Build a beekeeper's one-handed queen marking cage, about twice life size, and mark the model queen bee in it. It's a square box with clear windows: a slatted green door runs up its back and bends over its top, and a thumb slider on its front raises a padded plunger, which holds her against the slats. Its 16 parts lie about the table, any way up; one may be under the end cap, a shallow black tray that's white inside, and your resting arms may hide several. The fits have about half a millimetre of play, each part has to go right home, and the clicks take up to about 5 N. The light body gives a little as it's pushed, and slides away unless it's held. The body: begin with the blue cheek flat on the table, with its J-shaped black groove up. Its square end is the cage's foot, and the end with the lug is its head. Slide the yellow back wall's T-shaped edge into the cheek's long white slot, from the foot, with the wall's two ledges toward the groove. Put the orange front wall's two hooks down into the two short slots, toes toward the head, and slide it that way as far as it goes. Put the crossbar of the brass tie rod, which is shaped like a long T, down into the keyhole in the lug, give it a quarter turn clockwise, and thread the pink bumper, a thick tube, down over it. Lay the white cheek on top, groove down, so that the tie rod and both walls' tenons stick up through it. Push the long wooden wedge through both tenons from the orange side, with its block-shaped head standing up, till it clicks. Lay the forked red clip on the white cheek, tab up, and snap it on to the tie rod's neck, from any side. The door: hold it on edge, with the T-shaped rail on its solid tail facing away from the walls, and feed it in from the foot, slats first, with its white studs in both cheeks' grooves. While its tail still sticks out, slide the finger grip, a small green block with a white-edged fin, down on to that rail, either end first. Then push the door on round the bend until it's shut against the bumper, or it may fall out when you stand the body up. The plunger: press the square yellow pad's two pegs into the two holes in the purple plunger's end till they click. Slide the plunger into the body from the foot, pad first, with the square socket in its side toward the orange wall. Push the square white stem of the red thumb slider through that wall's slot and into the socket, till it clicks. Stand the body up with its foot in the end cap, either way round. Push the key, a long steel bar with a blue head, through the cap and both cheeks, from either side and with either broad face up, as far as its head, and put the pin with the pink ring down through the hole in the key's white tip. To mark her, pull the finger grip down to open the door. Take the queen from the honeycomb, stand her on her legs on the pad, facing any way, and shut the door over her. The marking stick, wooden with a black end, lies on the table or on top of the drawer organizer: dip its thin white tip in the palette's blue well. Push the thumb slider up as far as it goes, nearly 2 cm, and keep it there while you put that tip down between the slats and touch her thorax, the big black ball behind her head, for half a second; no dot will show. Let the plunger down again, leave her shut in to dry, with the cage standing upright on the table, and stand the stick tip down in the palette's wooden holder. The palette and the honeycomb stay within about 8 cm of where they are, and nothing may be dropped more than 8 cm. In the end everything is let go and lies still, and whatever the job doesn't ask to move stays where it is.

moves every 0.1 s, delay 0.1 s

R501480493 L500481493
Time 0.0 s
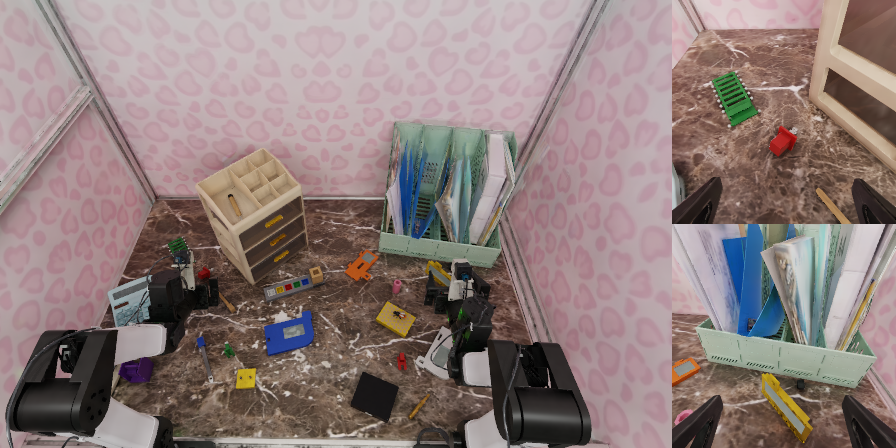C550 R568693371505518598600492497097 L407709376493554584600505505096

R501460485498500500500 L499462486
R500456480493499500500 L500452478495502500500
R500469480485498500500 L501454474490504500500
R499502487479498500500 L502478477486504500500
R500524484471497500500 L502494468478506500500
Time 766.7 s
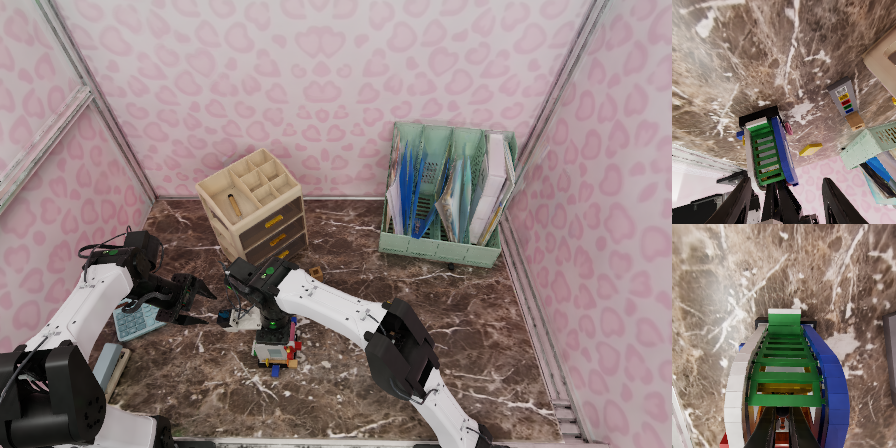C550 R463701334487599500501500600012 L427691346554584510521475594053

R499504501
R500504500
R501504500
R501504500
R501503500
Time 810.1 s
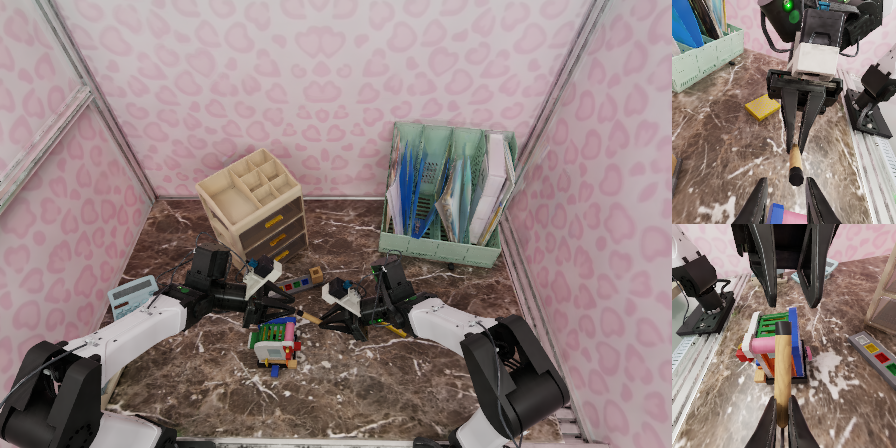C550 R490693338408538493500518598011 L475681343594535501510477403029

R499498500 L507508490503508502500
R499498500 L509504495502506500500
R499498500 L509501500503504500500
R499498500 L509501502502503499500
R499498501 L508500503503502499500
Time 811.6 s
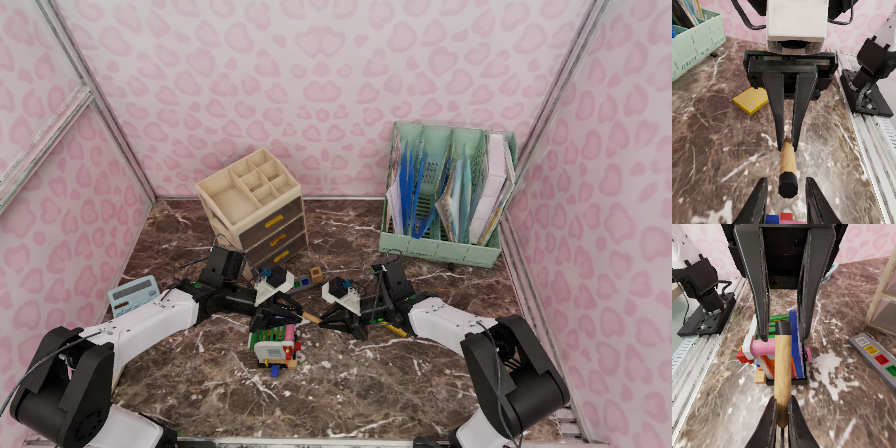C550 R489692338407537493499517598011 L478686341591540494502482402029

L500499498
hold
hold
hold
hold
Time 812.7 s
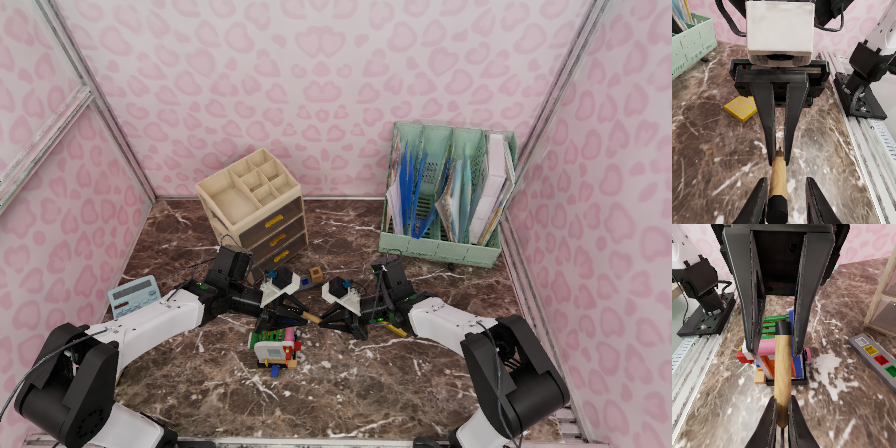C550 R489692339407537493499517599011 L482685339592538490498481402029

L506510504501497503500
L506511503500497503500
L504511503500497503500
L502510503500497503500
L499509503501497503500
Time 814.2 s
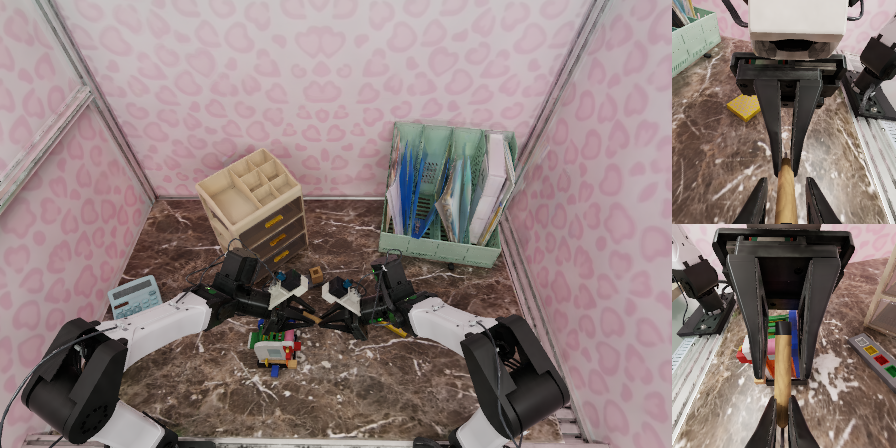C550 R489692339407537493499517599011 L485688340591540493501482402021

L500500500500500500489
L500500499500500500490
L500500499500500500490
L500500500500500500490
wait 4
R500501500500500500514
R500501500500500500514
R500501500500500500511
hold
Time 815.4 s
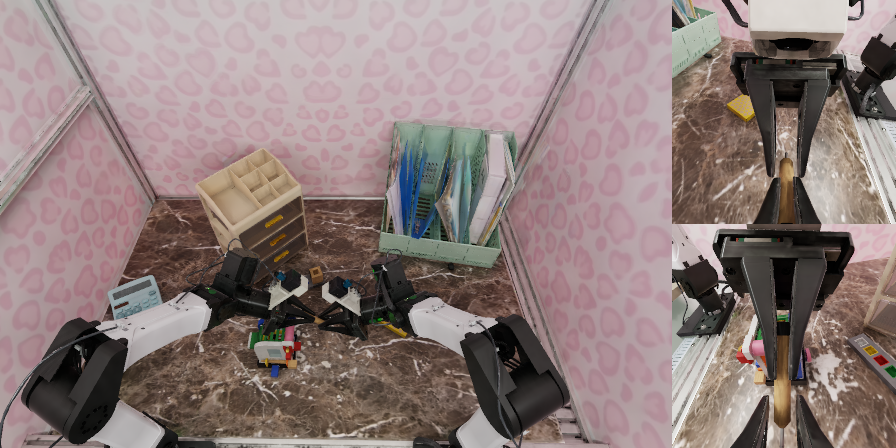C550 R489692339407537493499517599024 L485688340591540493501482402011

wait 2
R507498500
R513496500
R517494500
R512492498
R509490496
R508488495502498501500
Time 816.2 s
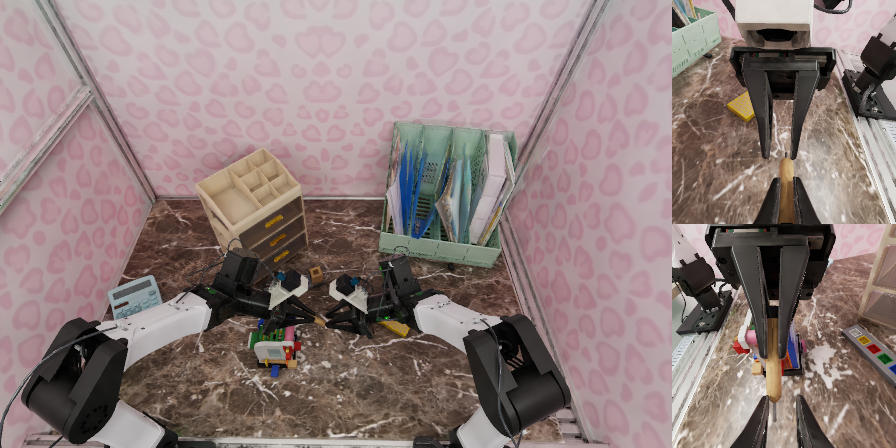C550 R493693340408538494501519598024 L485688340591540493501482402011

R510488496502498502500
R510488496
R510488496
R509488495
R507488495
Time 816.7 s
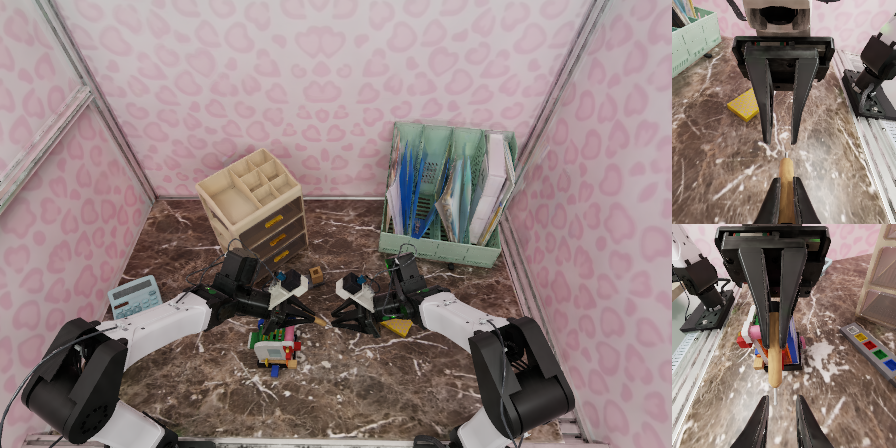C550 R497692340408538494501519598024 L485688340591540493501482402011

R504490495
R502491495
R501491496
R501491496
R501491496
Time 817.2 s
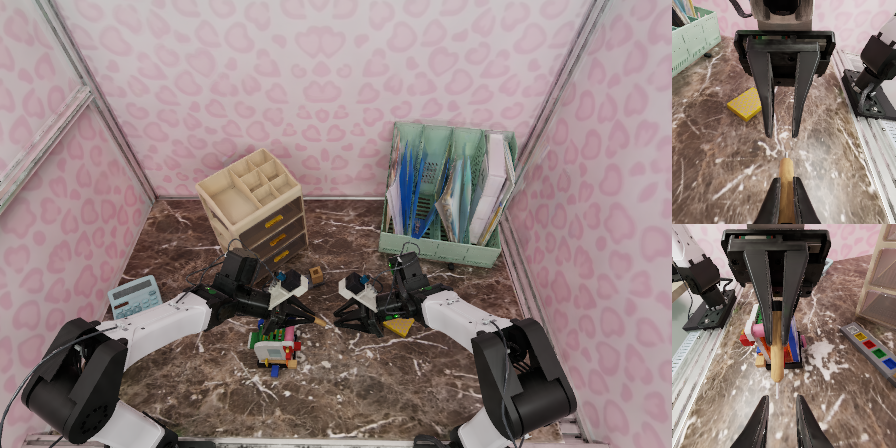C550 R498691340408538493500519598024 L485689340591540493501482402011

R501493497
R501495498
hold
hold
hold
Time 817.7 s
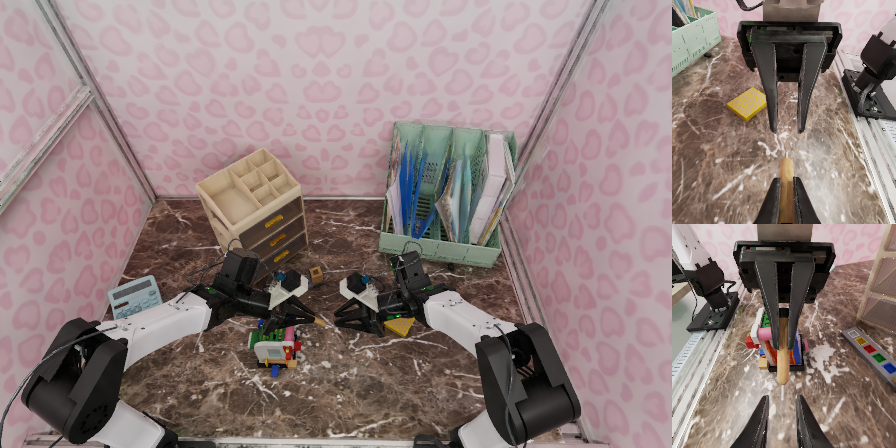C550 R498689339407536493499517598024 L485689340591540493501482402011

hold
hold
L497502513500498507490
L494506526500496514490
L492508537501494521490
L488513539501493525490
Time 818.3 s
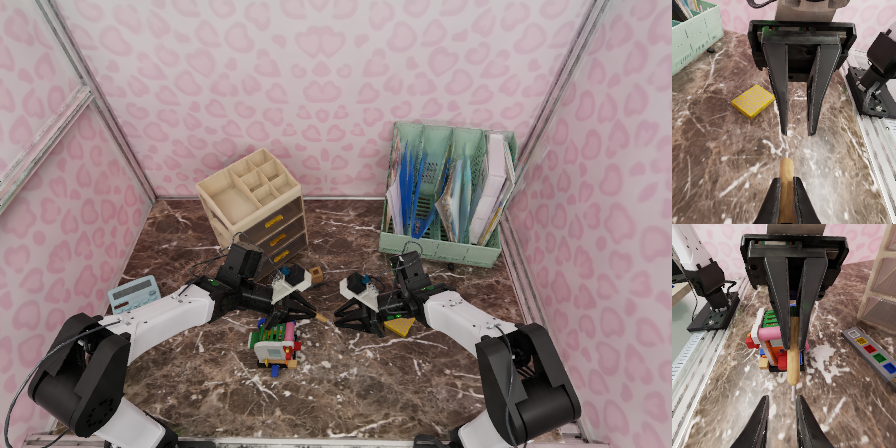C550 R498689339407536493499517598024 L486688344589546494503482402011

L485518536499493527490
L483521534498493528490
L482522534498493529490
L481521533498493529490
R495504499492501500540 L480520534499493529490
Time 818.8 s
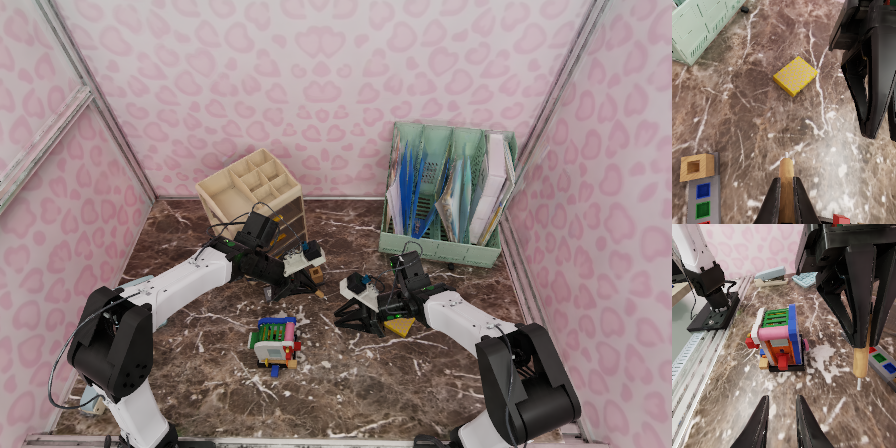C550 R498689339407536493499517598024 L485691361572569502515486402011

R491507497484501500540 L480519533499493530490
R488511496477502500540 L480519532498493530490
R487515497472502500533 L479518531498493530490
R486517495470502500523 L480519529498494530490
R486515495470502500507 L479519527497494530490
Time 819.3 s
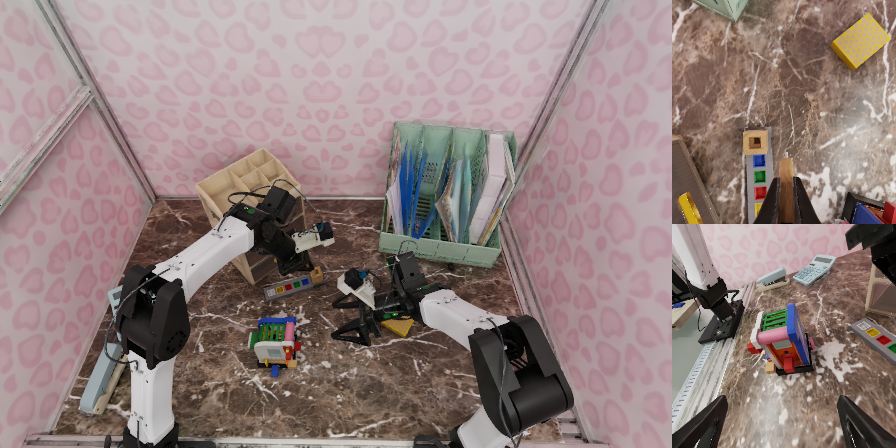C550 R496691339407534489502535593092 L482694378547588509527495404011

R486514495470503501500 L481528516497495523490
R486514495470503501500 L482537503496496517490
R486516495470502501500 L484531494496498511490
R487519493469502500500 L490520496497498507490
R487520491468502500500 L495510500500499504490
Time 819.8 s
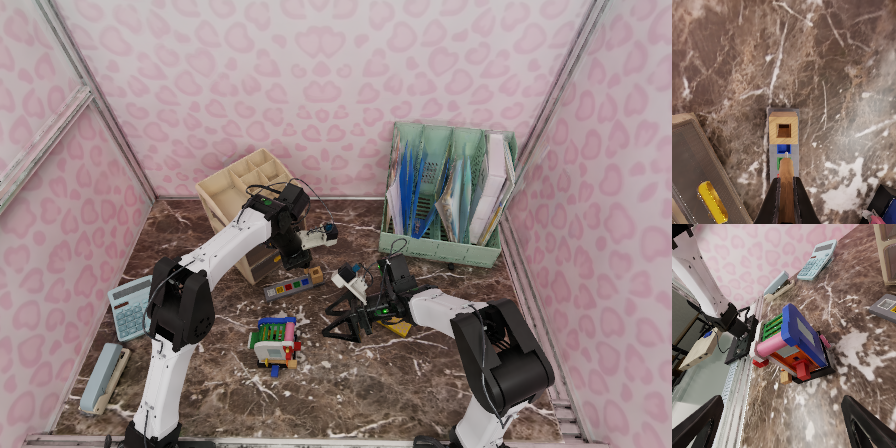C550 R492694340405527483504564577095 L478702383528596509531499405011

R488520490468502500500 L497508501500499503490
R487519491468502500500 L497508500
R487518492469502500500 L497507500
R487517493470502500500 L498507500
R487516493470502500500 L499505500
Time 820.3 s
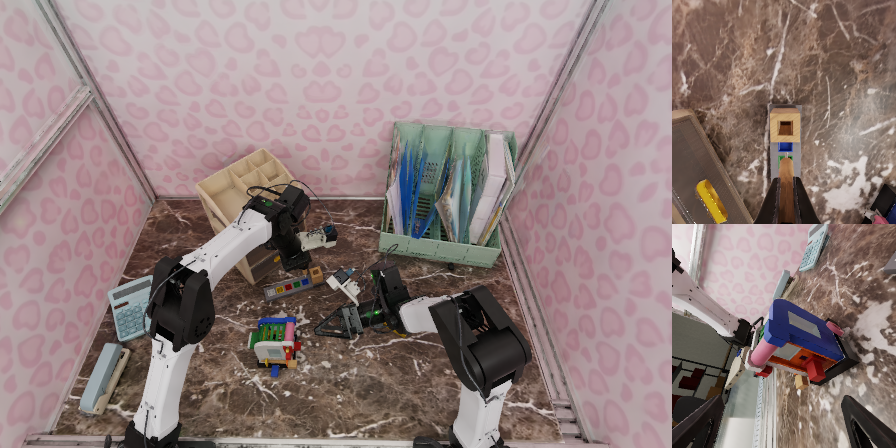C550 R488699338404518478505587549095 L477704383526596509532500405011

R491511494479502500500 L500504500
R492510494481502500500 L500503500
R492508495483502500500
R491512494482501500500
R492514493481501500500
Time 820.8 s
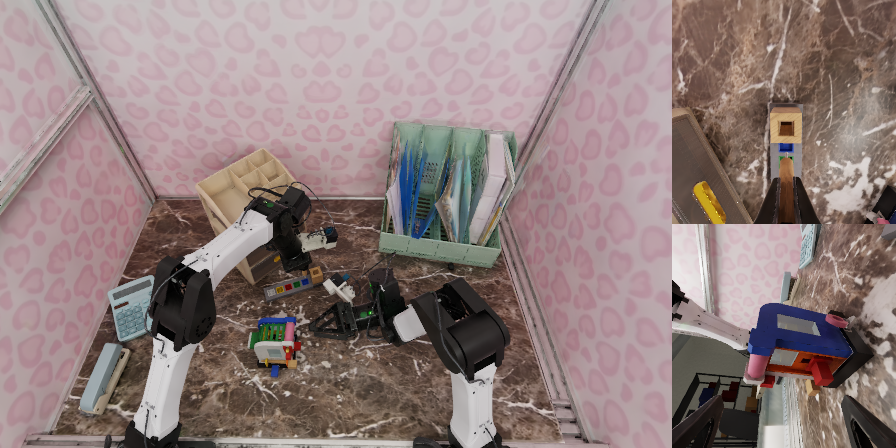C550 R484702338403511477505597524095 L477705383524597509532500405011

R492513493481502500500
R493511493482502500500
R494508493486502500500
R496505494491502500500
R497505495495502500500
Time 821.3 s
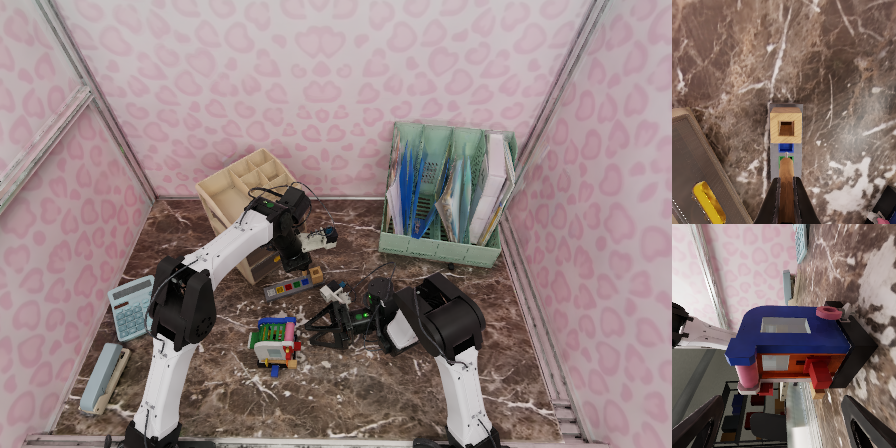C550 R482705338403505476504600504095 L477705383524597509532500405011

R498507495497502499500
R498510495497501499500
R499511495497501498500
R499510496497501498500
R500506498
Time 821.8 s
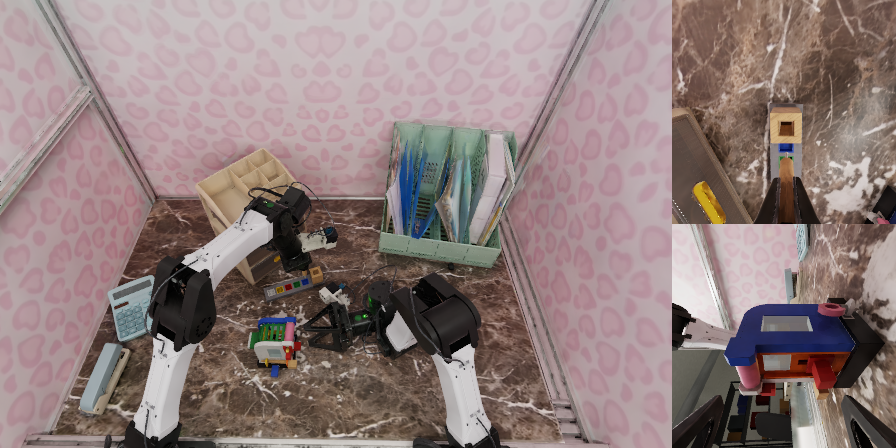C550 R482705337403504476504600501095 L477705383524597509532500405011

R499503500
R500502501
hold
hold
hold
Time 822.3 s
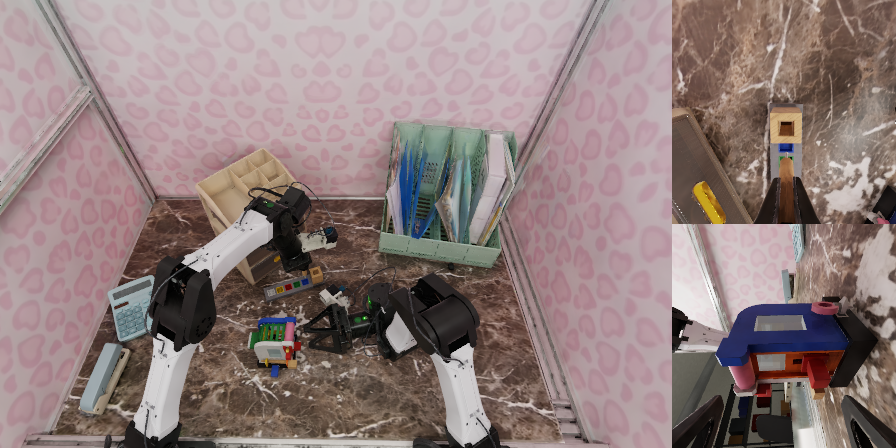C550 R482706337403505477505600500095 L477705383525597509532500405011

L500502500
L500505500
L500506500
L499509500
L498511500
L497511501
L498508501
L500505501
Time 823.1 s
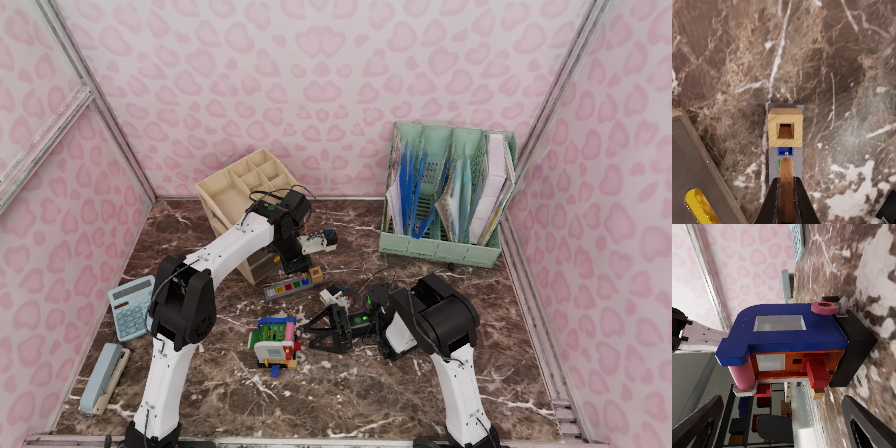C550 R482706337403505477505600500095 L477707383524597509532500405011

L500503500
L499503500
L499504499
L499503499
L499503499
hold
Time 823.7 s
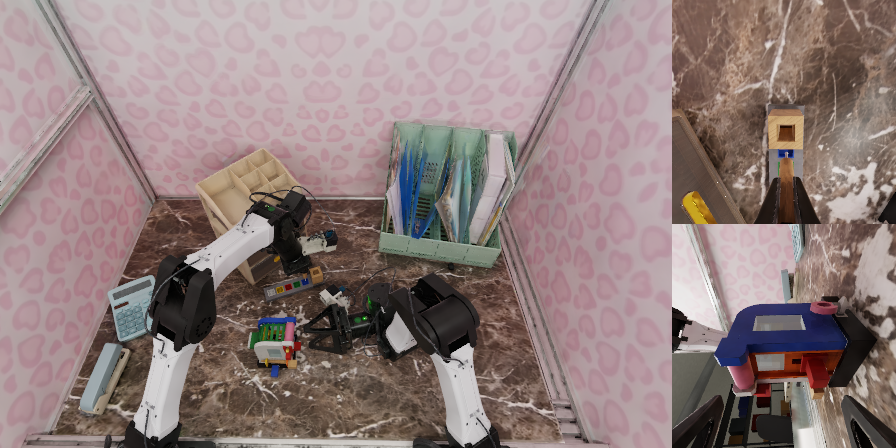C550 R482706337403505477505600500095 L477708383524597509532500405011

hold
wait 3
L500502500
L500505500
L499508501
L500509501
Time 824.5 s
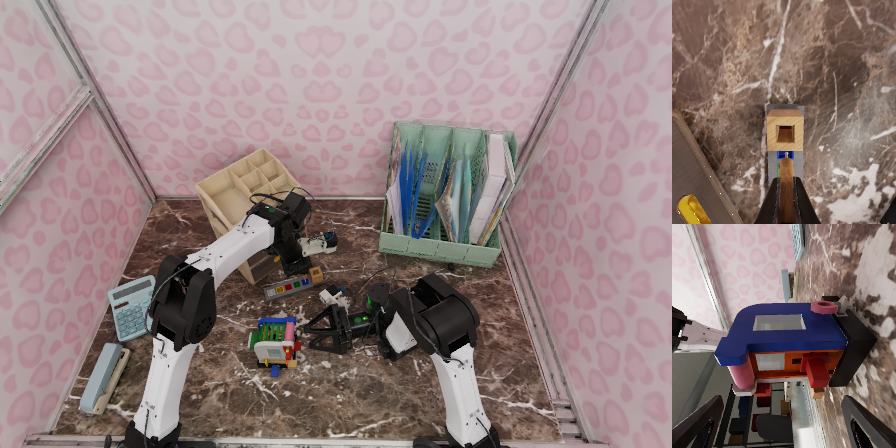C550 R482706336403505477505600500095 L477710383524597509532500405011

L500507502
L500506502
L500505502
L500505501
L500504501
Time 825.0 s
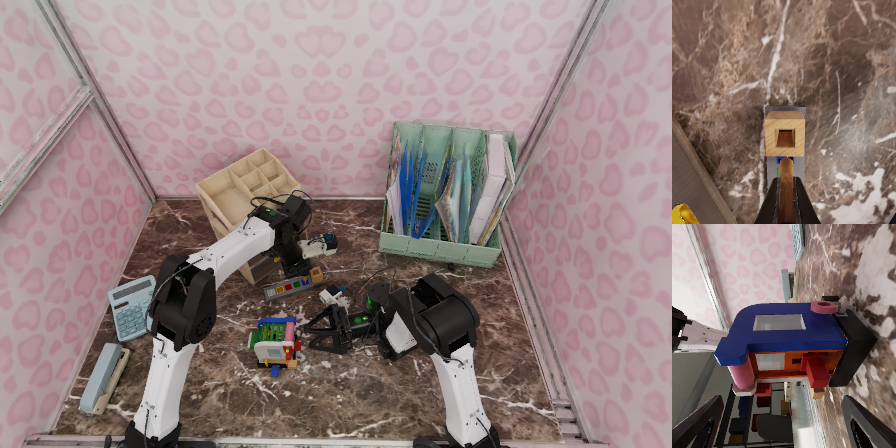C550 R482706336403505477505600500095 L477712383525597509532501405011

L499504501
L499503501
L499503500
L499503500
L499503500
L499503500
L499502500
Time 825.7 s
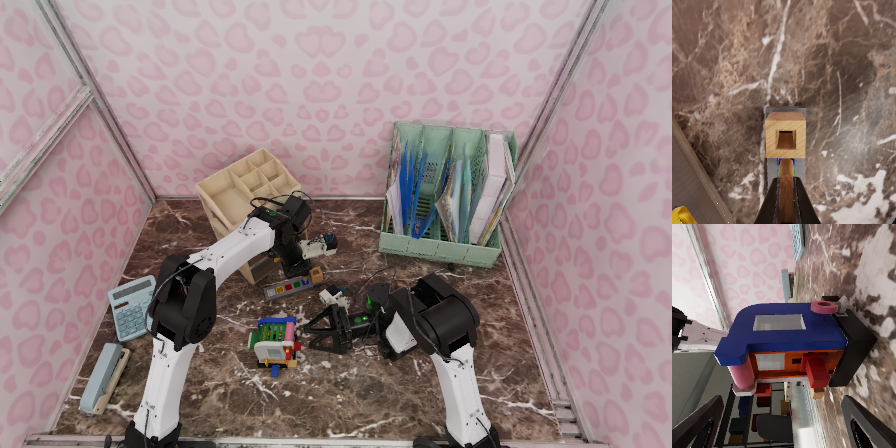C550 R482706336403505477505600500095 L477712383525596509532501405011

L500502500
L499502500
L499502500
L500502500
L500502500
L500502500
L500502500
L500502500
L500502500
L499502500
L499484500
L499465500
L498451491501497501490
L496440480502494500490
L492442466501489500490
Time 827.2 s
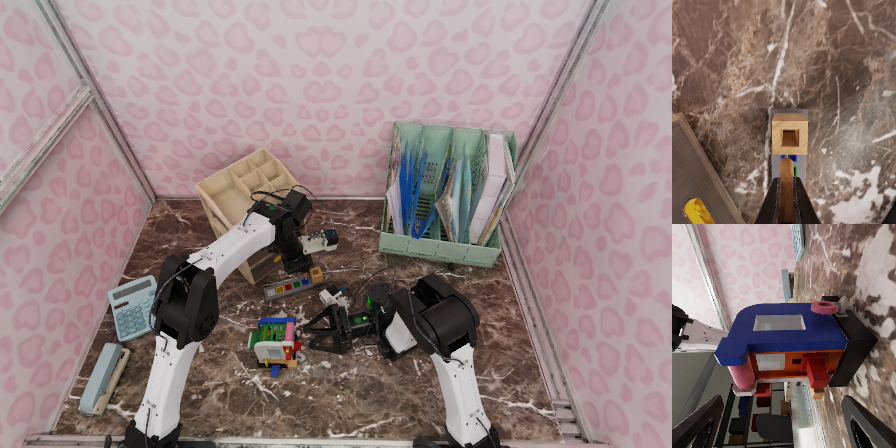C550 R482706336403505477505600500095 L477708384524597508533500406011

L490440459502485499490
L492444459504483499490
L493448460504482498490
L491453461504481499490
L491456464504481498490
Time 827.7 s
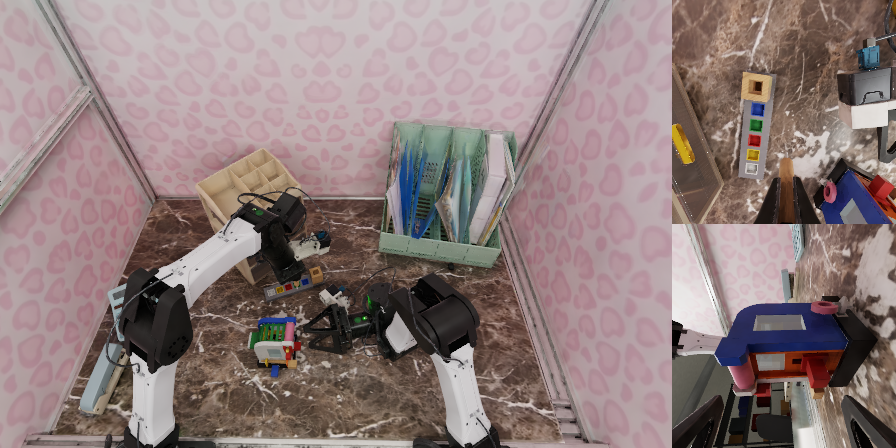C550 R482706337403505477505600500095 L473696369521597510548498412011

L490456463504480498490
L489455462504480498490
L488457461504480499490
L488458460504480499490
L486459458504479499490
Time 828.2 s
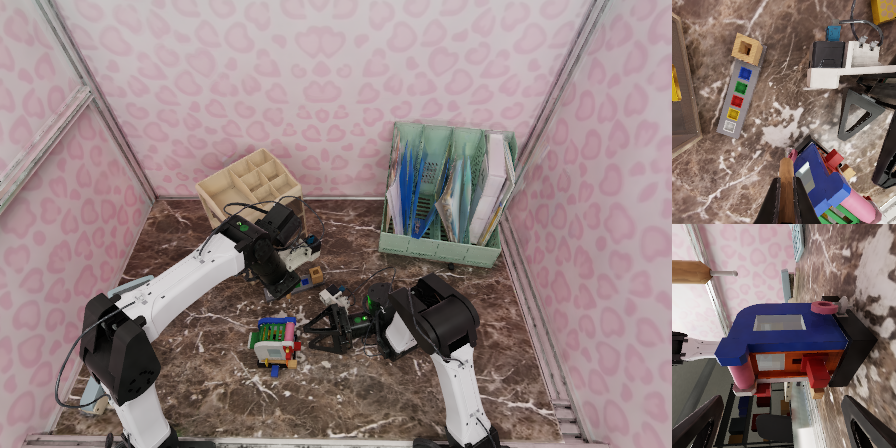C550 R482706337403505477505600500095 L470686356518597515565499424011

L485461459503480499490
L484463460503480499490
L484466464503481499490
L484471467502483500490
L484474472502485500490
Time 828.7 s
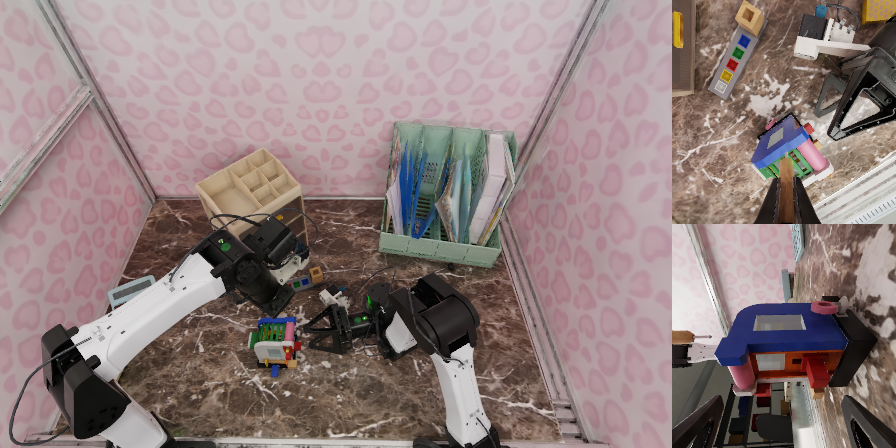C550 R482706337403505477505600500095 L468677342516597518579499438011

L486478479503488500490
L488486486503492500490
L490493491504495499490
L491496493504496499490
L493494495505497498490
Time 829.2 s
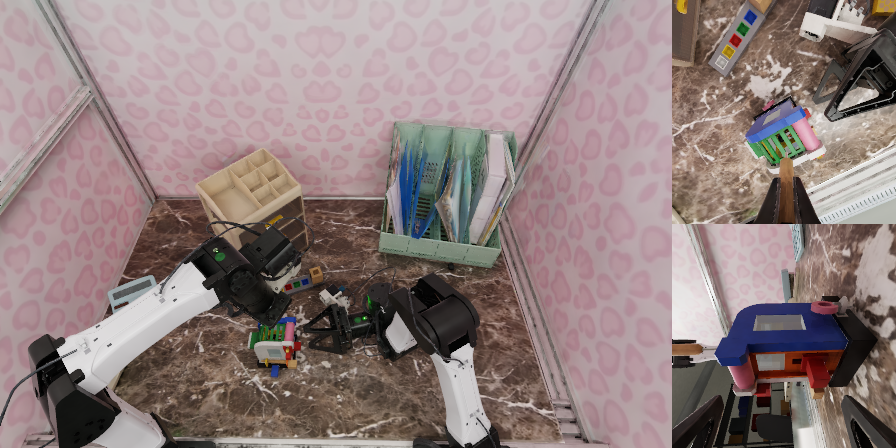C550 R482706337403505477505600500095 L466676336511598517584500446011

L496490498507498497490
L497490499507499496490
L498490499507499496490
L498488499507499496490
L499485500507499496490
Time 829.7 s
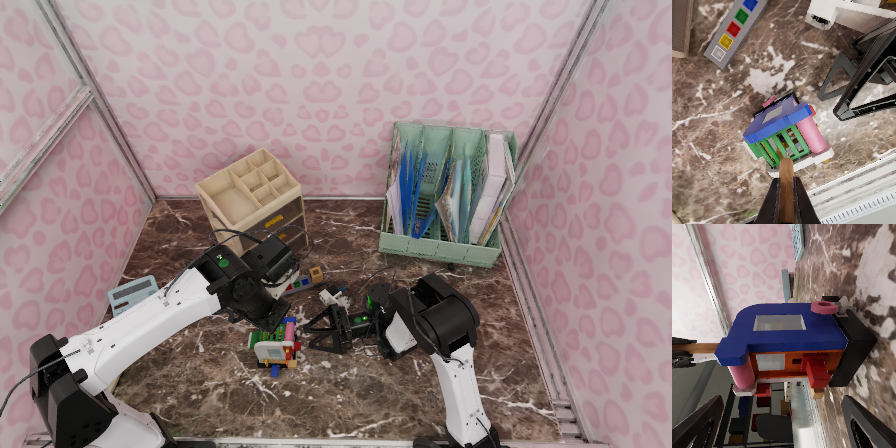C550 R482706337403505477505600500095 L465681336510598516585500447011

L498483500507499496490
L498482499507499496490
L497482498506499497490
L497482498506499497490
L497485498505499497490
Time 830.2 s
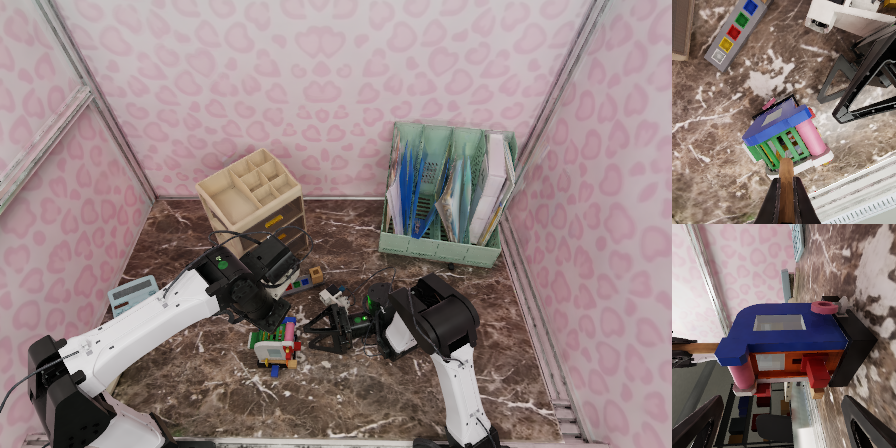C550 R482706337403505477505600500095 L465680336511598519585500447011

L498490499504499498490
L499496500
hold
hold
hold
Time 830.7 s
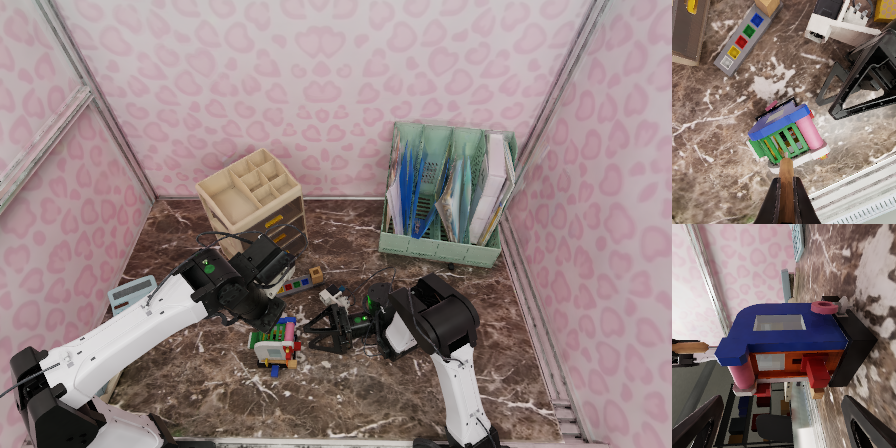C550 R482706337403505477505600500095 L464676335514596523586500448011

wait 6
R496500499
R493499498
R491499498500499500500
R489499498
R491500499
R492502499
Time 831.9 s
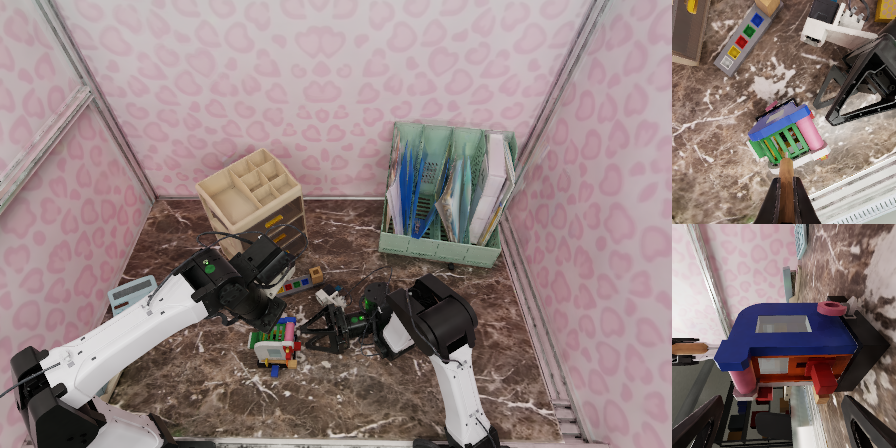C550 R479705336403504475504600501095 L464676335513596523586501448011

R491503499
R493502499
R492503499
R491504499
R492503500
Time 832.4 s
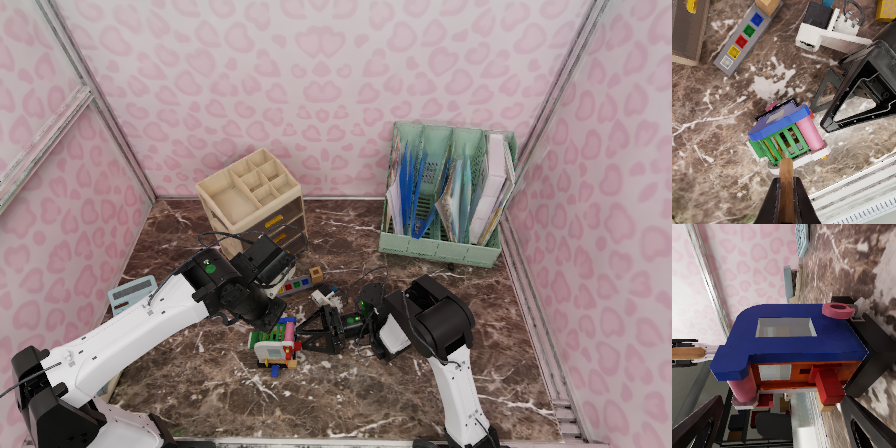C550 R477705335403504475504600501095 L464677335513596523586501448011

R494503500
R497503501
R498503501
R498503501
R498503500
R498503500
